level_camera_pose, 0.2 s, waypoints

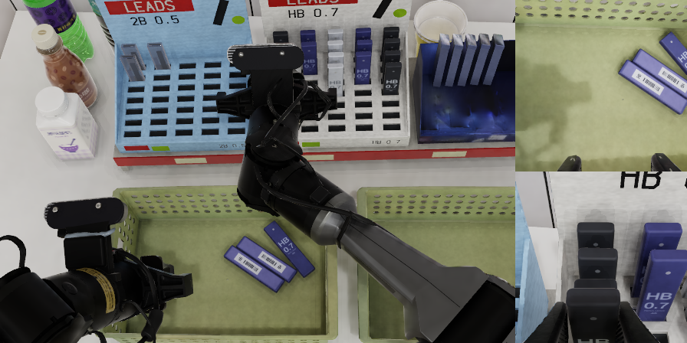R -46 734 513, 3 47 88, 100 -1 -3, 19. L -185 695 231, 20 88 43, 98 -20 -4, 30. Camera 879, -9 89 45, 99 10 0
R488684378503547588600499497019 L454674308520588543598480496030

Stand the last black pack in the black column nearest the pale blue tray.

R488684378503546589600500497008
